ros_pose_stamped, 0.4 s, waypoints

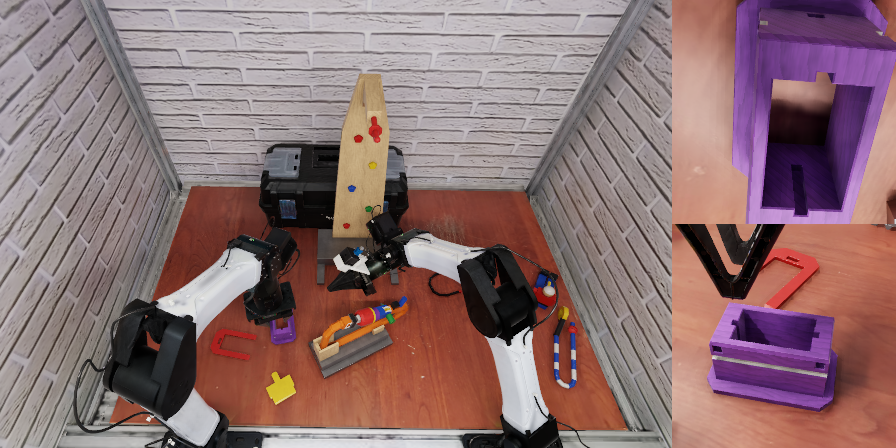R 330 64 93, -34 88 -34, 93 37 3, 0. L 247 194 89, -5 -6 -100, 30 -95 4, 33. Camera -116 65 887, 63 -1 -78, 1 -100 1
right_pose: {position: {x: 0.3297, y: 0.0643, z: 0.0932}, orientation: {x: -0.450, y: -0.682, z: -0.332, w: 0.470}}
right_gripper: {position: 0.0000}
left_pose: {position: {x: 0.2474, y: 0.1935, z: 0.0887}, orientation: {x: 0.988, y: 0.150, z: -0.030, w: 0.025}}
left_gripper: {position: 0.0333}

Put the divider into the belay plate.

right_pose: {position: {x: 0.3296, y: 0.0643, z: 0.0934}, orientation: {x: -0.450, y: -0.682, z: -0.333, w: 0.471}}
left_pose: {position: {x: 0.1959, y: 0.2036, z: 0.0867}, orientation: {x: 0.966, y: 0.227, z: -0.123, w: 0.034}}
left_gripper: {position: 0.0327}
